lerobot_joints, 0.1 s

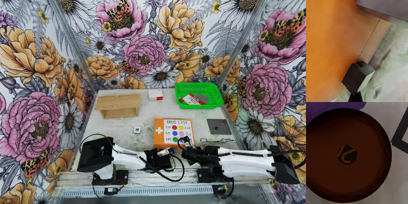R joints 71 54 24 -46 25 43, 118 -172 53, 46 8 -88, 40 -91 13, 0. L joints -84 89 40 -23 -37 -9, 129 30 49, 62 -19 -76, -75 -41 -52, 0. Camera -155 65 881, 65 -2 -76, -2 -100 0
{"right_j1.pos": 71.1, "right_j2.pos": 54.0, "right_j3.pos": 24.1, "right_j4.pos": -46.2, "right_j5.pos": 24.7, "right_j6.pos": 42.9, "right_grip.pos": 0, "left_j1.pos": -84.5, "left_j2.pos": 89.1, "left_j3.pos": 39.7, "left_j4.pos": -22.5, "left_j5.pos": -37.2, "left_j6.pos": -9.0, "left_grip.pos": 0}

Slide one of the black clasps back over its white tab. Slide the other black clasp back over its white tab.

{"right_j1.pos": 75.8, "right_j2.pos": 47.5, "right_j3.pos": 27.7, "right_j4.pos": -58.9, "right_j5.pos": 26.0, "right_j6.pos": 48.5, "right_grip.pos": 0, "left_j1.pos": -88.2, "left_j2.pos": 82.8, "left_j3.pos": 40.1, "left_j4.pos": -32.4, "left_j5.pos": -38.7, "left_j6.pos": -14.0, "left_grip.pos": 0}
